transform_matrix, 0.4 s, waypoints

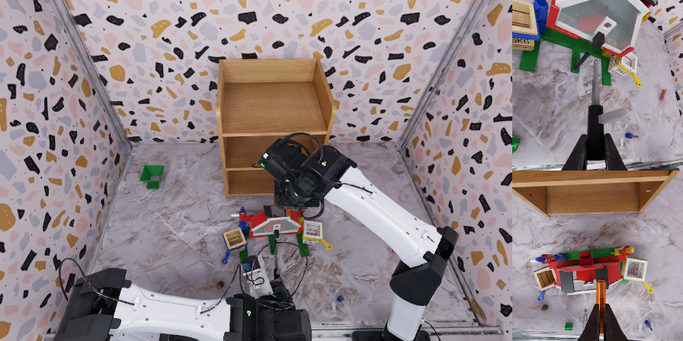R 289 -38 272, 42 1 -91, 0 -100 -1, 3. L 120 0 150, 75 -30 -60, 9 -84 54, 15. Camera -127 69 883, 64 -3 -77, -2 -100 2
right matrix: 0.906 -0.003 0.424 0.289 -0.009 -1.000 0.012 -0.038 0.423 -0.015 -0.906 0.272; gripper: 0.003
left matrix: 0.660 0.093 0.745 0.120 0.455 -0.839 -0.298 0.000 0.598 0.536 -0.596 0.150; gripper: 0.015

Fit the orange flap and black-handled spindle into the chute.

right matrix: 0.915 0.115 0.387 0.298 0.093 -0.993 0.075 -0.015 0.393 -0.033 -0.919 0.263; gripper: 0.000
left matrix: 0.435 0.061 0.898 0.153 0.656 -0.705 -0.270 -0.031 0.617 0.706 -0.347 0.145; gripper: 0.000
